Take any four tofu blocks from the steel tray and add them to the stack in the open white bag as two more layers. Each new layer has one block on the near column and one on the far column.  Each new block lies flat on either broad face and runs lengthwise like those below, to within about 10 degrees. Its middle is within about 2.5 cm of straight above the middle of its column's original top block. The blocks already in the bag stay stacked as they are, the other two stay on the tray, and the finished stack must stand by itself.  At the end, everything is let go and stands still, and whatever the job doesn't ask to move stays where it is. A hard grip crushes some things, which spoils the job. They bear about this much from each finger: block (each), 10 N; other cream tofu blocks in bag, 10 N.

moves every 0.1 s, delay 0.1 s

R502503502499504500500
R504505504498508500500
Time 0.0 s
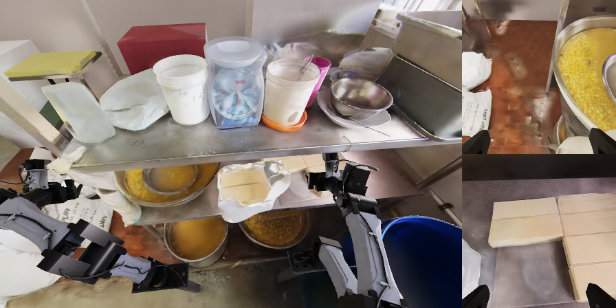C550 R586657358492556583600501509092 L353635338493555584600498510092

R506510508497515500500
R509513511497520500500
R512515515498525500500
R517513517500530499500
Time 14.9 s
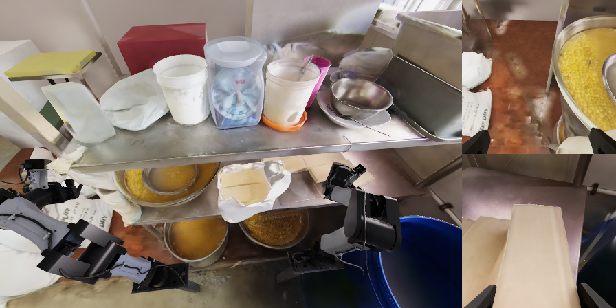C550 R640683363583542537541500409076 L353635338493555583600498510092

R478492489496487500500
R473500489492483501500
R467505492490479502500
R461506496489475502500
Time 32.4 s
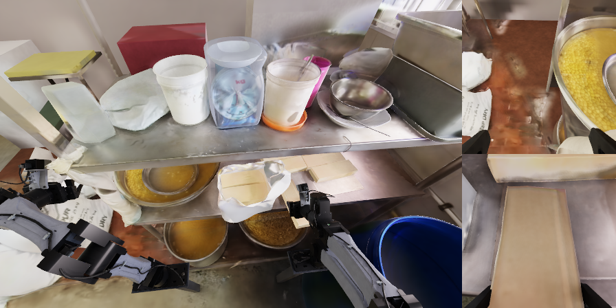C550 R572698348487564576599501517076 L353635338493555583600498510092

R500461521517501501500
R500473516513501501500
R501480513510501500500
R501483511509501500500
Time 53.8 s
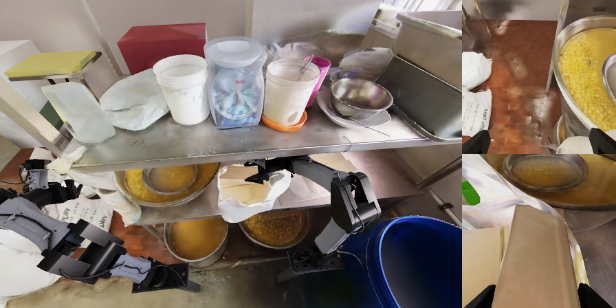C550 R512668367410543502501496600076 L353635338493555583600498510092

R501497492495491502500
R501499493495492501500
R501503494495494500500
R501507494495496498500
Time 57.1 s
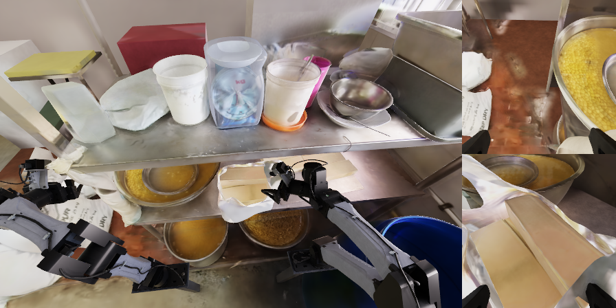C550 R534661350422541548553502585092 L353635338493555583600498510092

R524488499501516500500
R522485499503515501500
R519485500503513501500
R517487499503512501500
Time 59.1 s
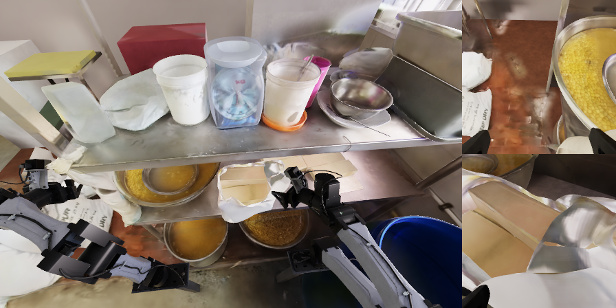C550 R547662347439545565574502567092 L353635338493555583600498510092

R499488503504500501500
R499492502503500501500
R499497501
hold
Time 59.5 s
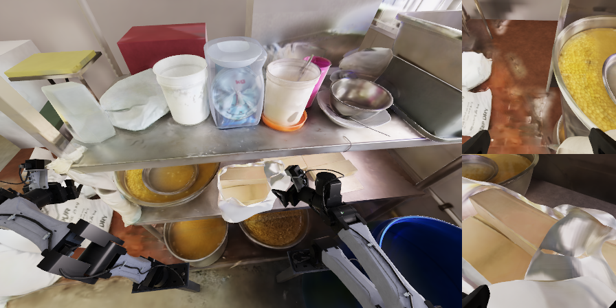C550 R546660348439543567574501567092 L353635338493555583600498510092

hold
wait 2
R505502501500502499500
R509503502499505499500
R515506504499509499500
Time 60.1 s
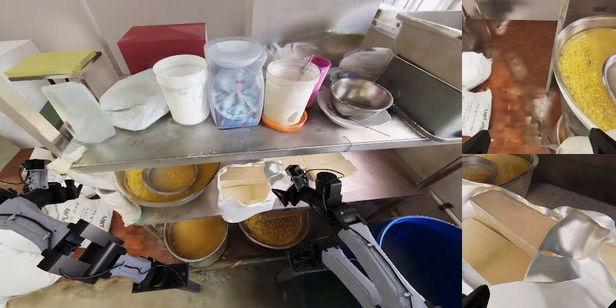C550 R547659348439542567574501567092 L353635338493555583600498510092

R521510505498513498500
R527515507496516498500
R531521508495519498500
R536528510493522498500
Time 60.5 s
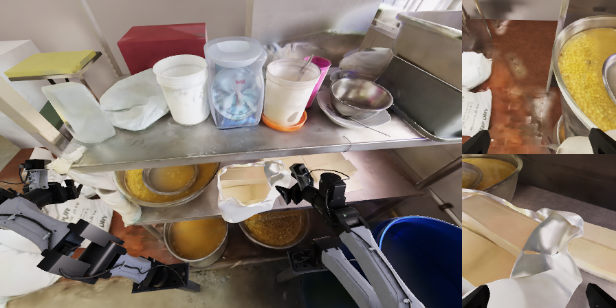C550 R552658350448540575582499558092 L353635338493555583600498510092

R538532511492524498500
R542532513492526499500
R544531515492527499500
R533526511494520499500
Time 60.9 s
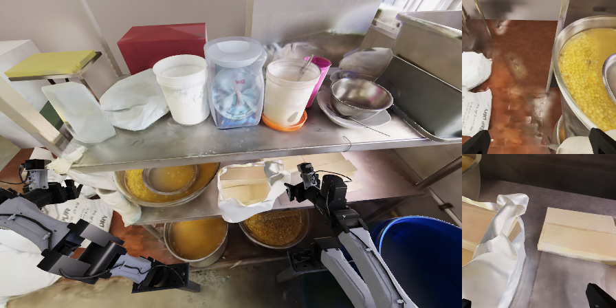C550 R563662354467544583593500537092 L353635338493555583600498510092

R532527513494520499500
R535531515493522499500
R529529512493518499500
R532530513494520500500
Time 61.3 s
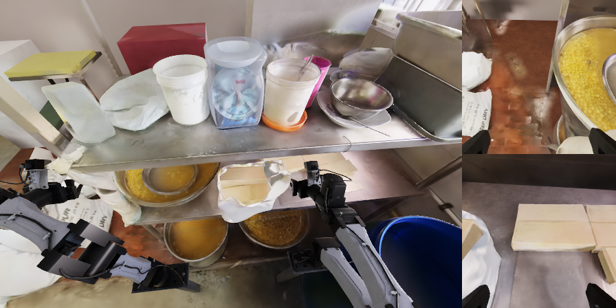C550 R573667360486548587599500516092 L353635338493555583600498510092

R534529515495522500500
R528525512496518500500
R530526513496521500500
R533529514495523500500
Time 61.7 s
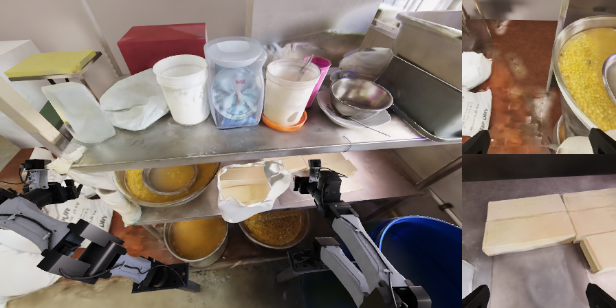C550 R580673365501552586600501499092 L353635338493555583600498510092

R537531517496527500500
R539532517496529500500
R538529516498529500500
R536523515500529499500
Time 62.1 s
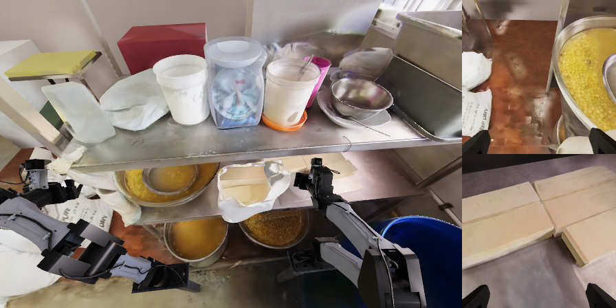C550 R590683371521557579597500474092 L353635338493555583600498510092

R527513511502521499500
R524508511503519498500
R521505511503518498500
R519509511502516498500
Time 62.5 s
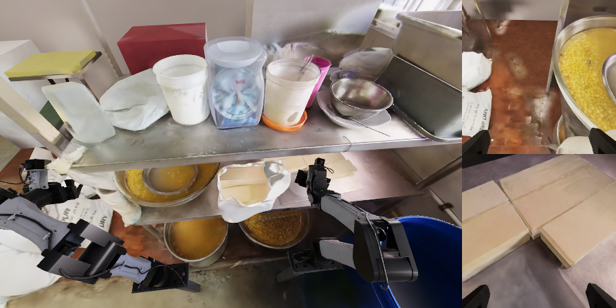C550 R596687374535557575591500458092 L353635338493555583600498510092

R517511507500515499500
R514511504500512499500
R512510504500511498500
R510510503499510498500
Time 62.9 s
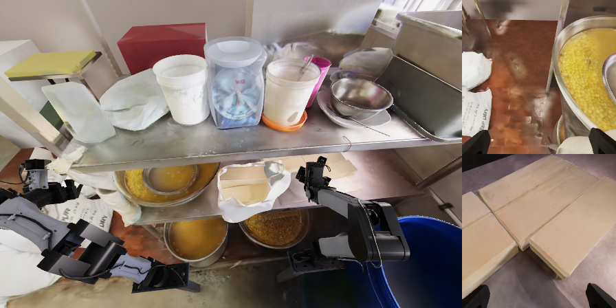C550 R600689378545555570584501446092 L353635338493555583600498510092

R508510500498508498500
R507510500498507498500
R506511500498507498500
R506513501497507498500
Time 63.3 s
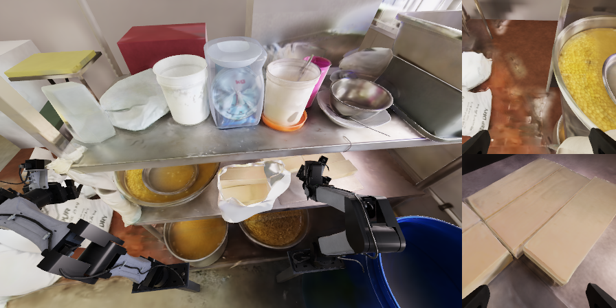C550 R602689379549554568581501441092 L353635338493555583600498510092

R504512499497505498500
R503509498497503498500
R501508497497502498500
R501509496496501499500
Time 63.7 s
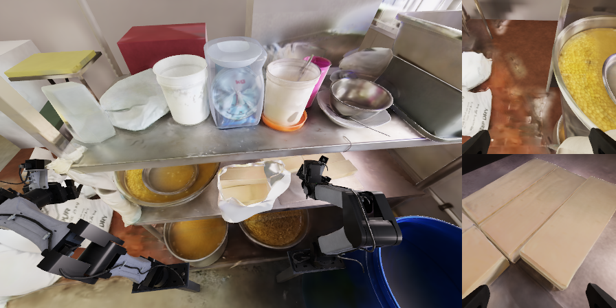C550 R603690380552553567578502438092 L353635338493555583600498510092

R500510496496501499500
R500510496496501499500
R500509496496501499500
R500507497497501499500
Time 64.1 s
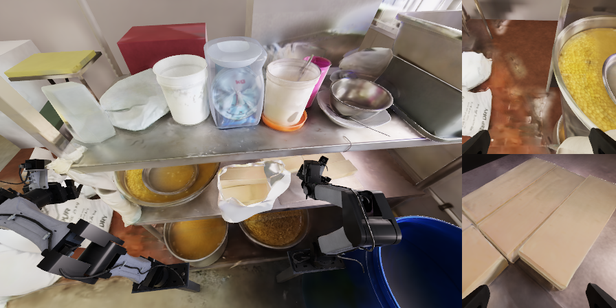C550 R604691380553554566578500437092 L353635338493555583600498510092

R499504497
R499504498
R500503498
R500503498
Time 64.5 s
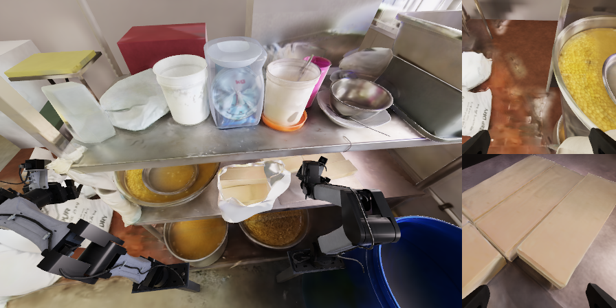C550 R603692380553554565577499437092 L353635338493555583600498510092

R500502498
R500502498
R500502498
R500502498
R500502498
R500502498
R500502498
R500502498
R500502499
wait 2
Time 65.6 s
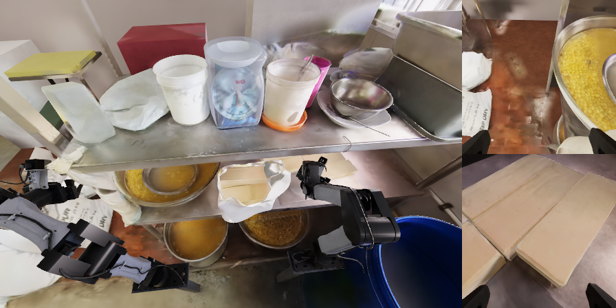C550 R603692379553555565577499437092 L353635338493555583600498510092

hold
R503514501
R506526502
R515533504
R522530506
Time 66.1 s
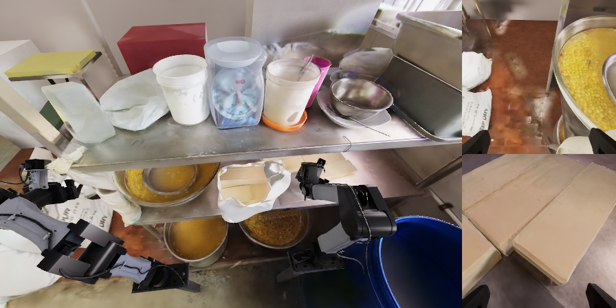C550 R604701378554558561577495436092 L353635338493555583600498510092

R529511510506499500500
R529497513508497499500
R526489509508496499500
R524490503506495499500
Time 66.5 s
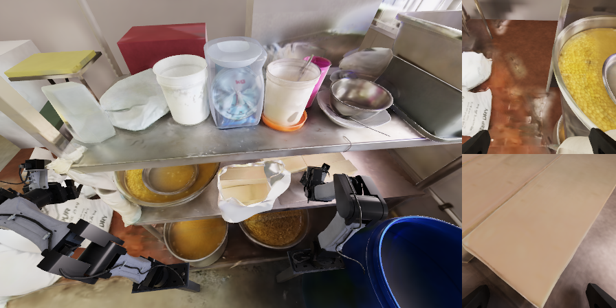C550 R613706378556558559574497433092 L353635338493555583600498510092

R521494495504495499500
R521494489504495498500
R526492483503498497500
R531489479503500496500
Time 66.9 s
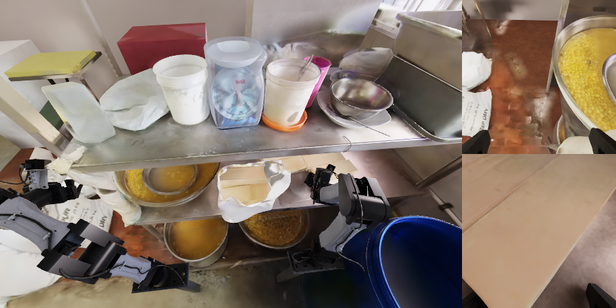C550 R617707377550559563578501438092 L353635338493555583600498510092

R534486478503502495500
R533486478504501494500
R531486479504501494500
R530486480504500494500
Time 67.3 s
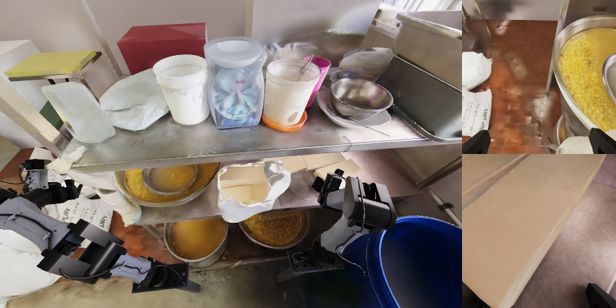C550 R626707370550560563578501437092 L353635338493555583600498510092

R523485487504500495500
R515485493504500495500
R504485497504500494500
R497485497504500494500
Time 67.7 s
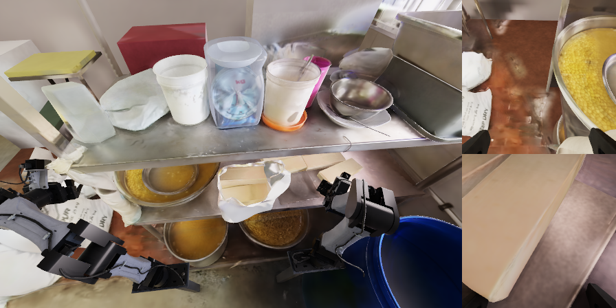C550 R629707367550560563578501437092 L353635338493555583600498510092

R490483495504500495500
R484481494504500495500
R485470497504499496500
R490461497504500497500
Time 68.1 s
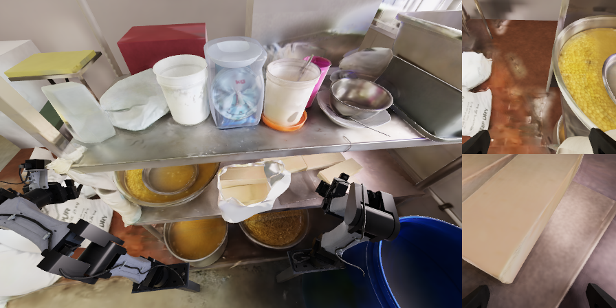C550 R626704365552557563578499437092 L353635338493555583600498510092

R501462503503504498500
R508467510501507500500
R517477522500511500500
R524482528501514500500
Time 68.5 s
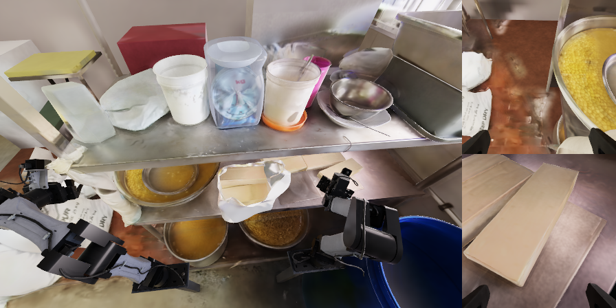C550 R627692368556554562575499433092 L353635338493555583600498510092

R528493531500516500500
R530499529501516499500
R524498522502513498500
R521497520503512498500
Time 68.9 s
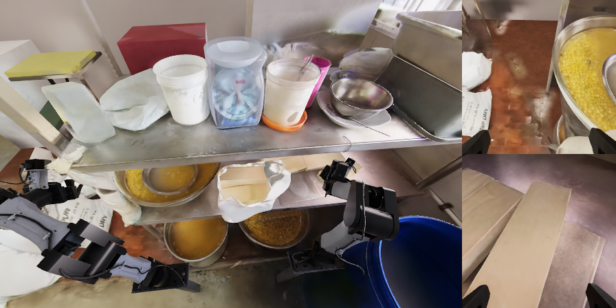C550 R635693377565556552564498423092 L353635338493555583600498510092

R519495519504510497500
R518495521504509497500
R516496518503508497500
R511494513503506498500
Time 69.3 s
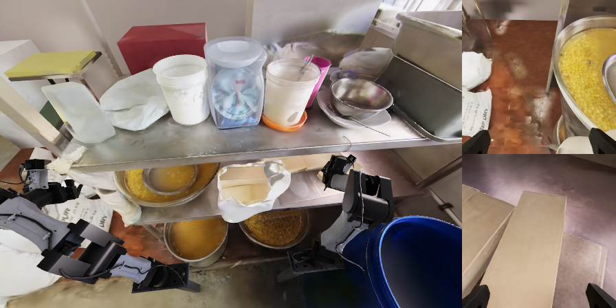C550 R640694382570554547557497418092 L353635338493555583600498510092

R510494512503505498500
R508496510503504498500
R508499510502504498500
R508500510502503499500
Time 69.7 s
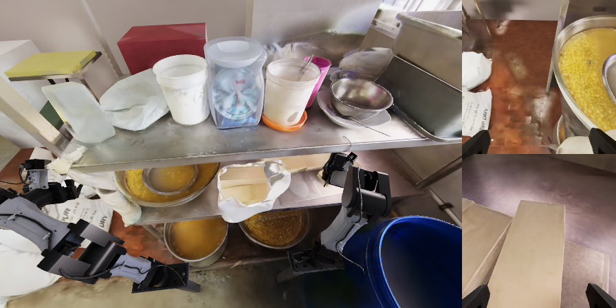C550 R643694385573553544553497415092 L353635338493555583600498510092

R508497512503503498500
R508495513503503498500
R507495510503503498500
R505495508503502499500
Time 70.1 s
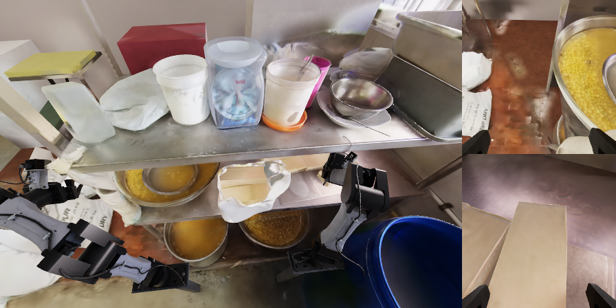C550 R644695387574552542551497414092 L353635338493555583600498510092

R503496505
R502496505
R502497505
R502496505
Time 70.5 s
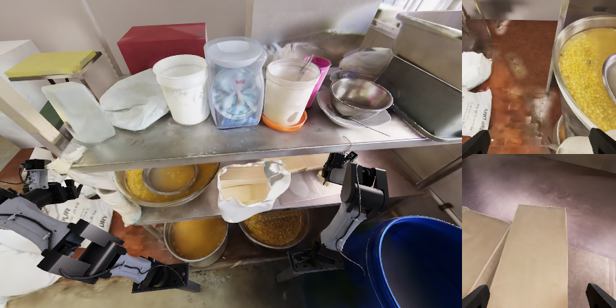C550 R645695387575552542550498414092 L353635338493555583600498510092

R501497505
R501497503
R500498502
R500499502
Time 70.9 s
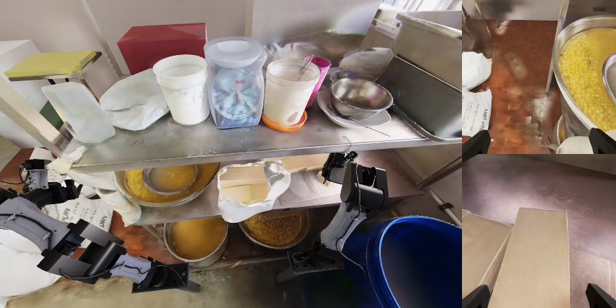C550 R645694388575551542550498413092 L353635338493555583600498510092

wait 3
R500498501
R500498501
R501498501
R501498501
R501498501
hold
R500498501500504499500
R499497502500508499500
R498498503500511500500
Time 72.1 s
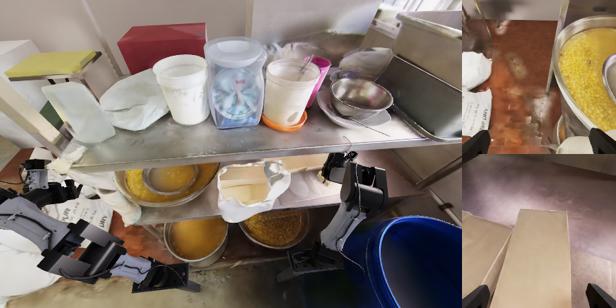C550 R645692390577549542548500412092 L353635338493555583600498510092

R497502499498513501500
R498512492495510502500
R499519488493508502500
R499527486493504502500
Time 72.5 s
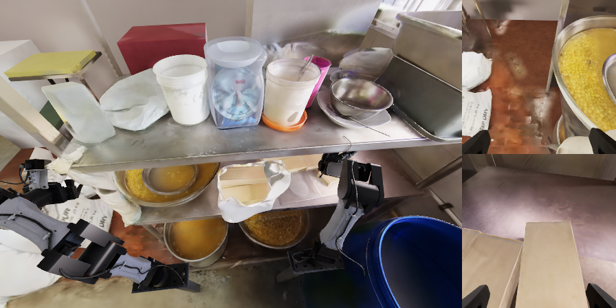C550 R645691392581547536540503408092 L353635338493555583600498510092

R499530488493502502500
R498529490494501502500
R498528490496500501500
R499522489497500501500
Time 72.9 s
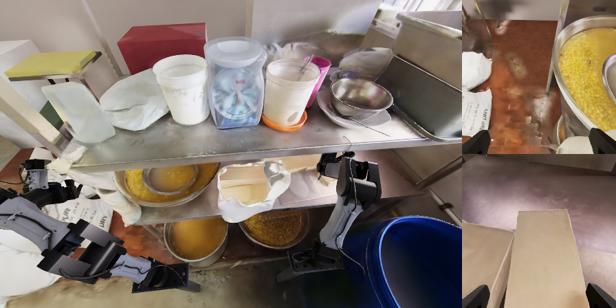C550 R645696392581549534538501408092 L353635338493555583600498510092

R498519488496499501500
R498519488494499502495
R498518488494499502495
R498518488493499502495
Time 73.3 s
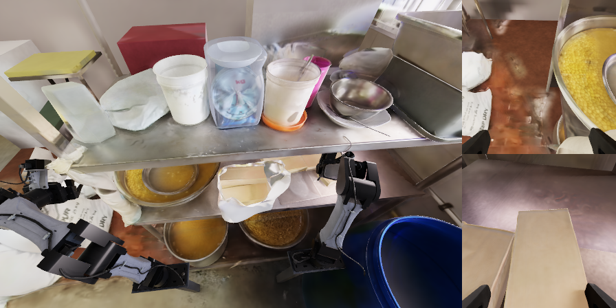C550 R645697392581547535538503408088 L353635338493555583600498510092

R498518488493499502495
R498518488493499503495
R497518489493499503495
R497517490494499503495
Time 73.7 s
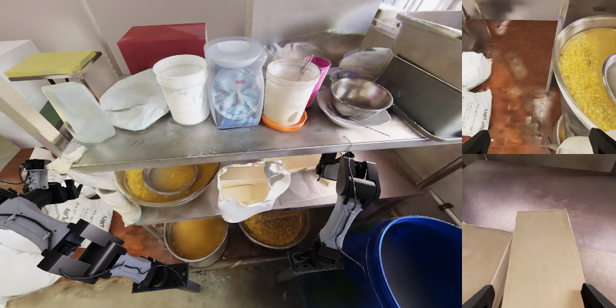C550 R645697391582546535538502407081 L353635338493555583600498510092

R496517492494499504495
R496516493494499504495
R495515494494499504495
R495515495495499504495
